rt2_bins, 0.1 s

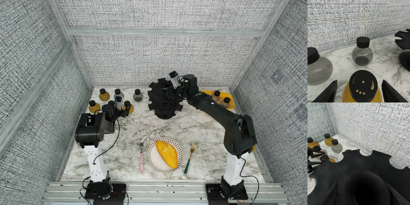R 512 -16 253, 67 63 -38, 68 -73 -1, 69. L 505 257 96, 88 -43 -20, -44 -90 0, 69. Camera -126 66 888, 63 0 -77, 0 -100 0

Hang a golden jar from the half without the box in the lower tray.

0 128 128 128 128 128 128 69 128 128 128 128 128 128 69
